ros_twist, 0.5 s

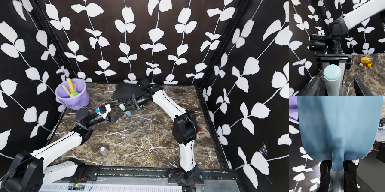R 302 61 245, -33 88 -34, -82 -45 -35, 20. L 271 72 289, 40 -91 11, -85 -42 -32, 57. Camera -124 -55 875, 64 0 -77, 2 -100 2

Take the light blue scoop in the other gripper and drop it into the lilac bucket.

right_twist: {linear: {x: 0.000, y: 0.000, z: 0.000}, angular: {x: 0.00, y: 0.00, z: 0.00}}
right_gripper: {position: 0.000}
left_twist: {linear: {x: 0.005, y: -0.010, z: -0.001}, angular: {x: 0.00, y: 0.00, z: 0.01}}
left_gripper: {position: 0.058}
